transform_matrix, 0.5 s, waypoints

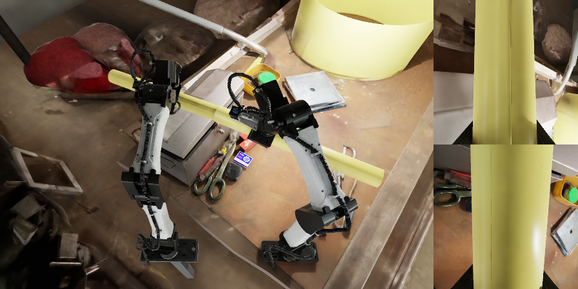R 293 -89 360, 49 16 -86, 82 -41 39, 54. L 457 222 352, 70 17 -70, 71 -33 63, 50. Camera -192 16 997, 56 3 -83, 2 -100 -3
right matrix: 0.287 0.823 0.490 0.293 0.898 -0.409 0.162 -0.089 0.334 0.393 -0.857 0.360; gripper: 0.054
left matrix: 0.124 0.706 0.697 0.457 0.928 -0.331 0.170 0.222 0.350 0.626 -0.697 0.352; gripper: 0.050

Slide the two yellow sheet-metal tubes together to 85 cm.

right matrix: 0.318 0.817 0.481 0.295 0.898 -0.423 0.125 -0.086 0.305 0.393 -0.868 0.351; gripper: 0.013
left matrix: 0.095 0.676 0.731 0.458 0.912 -0.354 0.209 0.221 0.400 0.646 -0.650 0.353; gripper: 0.040
